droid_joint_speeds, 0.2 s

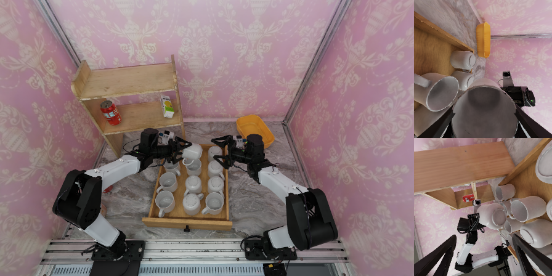R joints 15 82 45 18 -48 86, 350 -89 232, 44 87 -22, -26 -11 -96, 94. L joints -21 96 58 6 43 -67, 374 40 195, 35 -86 -37, 11 -35 93, 75. Camera -125 -55 890, 63 0 -77, 0 -100 -1

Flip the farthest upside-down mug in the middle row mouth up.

[0.12, -0.28, 0.12, -0.62, 0.36, -0.39, 0.00, -0.08, 0.20, 0.61, -1.00, -0.31, 0.87, 0.35]
